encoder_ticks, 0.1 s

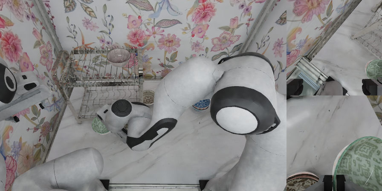R joints 44 19 15 -133 -35 170 -6, 258 214 148, 20 30 -93, 57 74 36, 5. L joints 25 -58 11 -157 9 99 34, 201 470 386, 0 0 -100, 64 -77 0, 78. Camera -129 54 880, 64 0 -77, 0 -100 0
2554,2261,2224,534,1648,3987,1979,5,2328,1383,2176,263,2156,3172,2437,78

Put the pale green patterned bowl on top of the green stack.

2508,2156,2245,425,1693,3986,1955,0,2328,1383,2176,263,2156,3172,2437,78
